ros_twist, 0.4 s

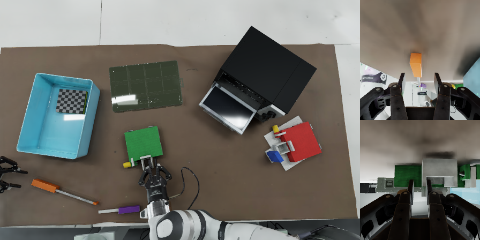R 402 122 38, 85 18 -49, -21 98 1, 22. L 345 637 65, -28 -67 -68, 94 -34 -5, 51. Camera 458 19 877, 14 -1 -99, -1 -100 1

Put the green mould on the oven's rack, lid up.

right_twist: {linear: {x: 0.011, y: 0.003, z: -0.012}, angular: {x: 0.00, y: 0.00, z: 0.00}}
right_gripper: {position: 0.022}
left_twist: {linear: {x: 0.000, y: 0.000, z: 0.000}, angular: {x: 0.00, y: 0.00, z: 0.00}}
left_gripper: {position: 0.050}
